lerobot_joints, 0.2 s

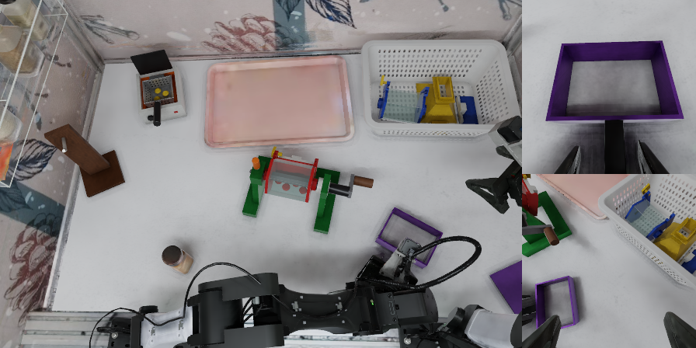R joints -32 82 69 -64 -44 -72, 299 -358 207, 50 50 -71, 70 -71 -1, 94. L joints -84 131 85 -10 -37 -41, 152 -206 25, 63 -39 -67, -53 -85 -1, 50. Camera -11 7 905, 40 8 -91, 2 -100 -8
{"right_j1.pos": -32.3, "right_j2.pos": 82.3, "right_j3.pos": 69.2, "right_j4.pos": -64.3, "right_j5.pos": -43.6, "right_j6.pos": -72.4, "right_grip.pos": 100, "left_j1.pos": -83.6, "left_j2.pos": 131.2, "left_j3.pos": 85.0, "left_j4.pos": -10.0, "left_j5.pos": -36.5, "left_j6.pos": -40.6, "left_grip.pos": 53}

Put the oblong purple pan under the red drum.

{"right_j1.pos": -32.3, "right_j2.pos": 82.3, "right_j3.pos": 69.2, "right_j4.pos": -64.3, "right_j5.pos": -43.6, "right_j6.pos": -72.4, "right_grip.pos": 100, "left_j1.pos": -83.6, "left_j2.pos": 131.0, "left_j3.pos": 84.5, "left_j4.pos": -9.1, "left_j5.pos": -36.3, "left_j6.pos": -40.4, "left_grip.pos": 11}
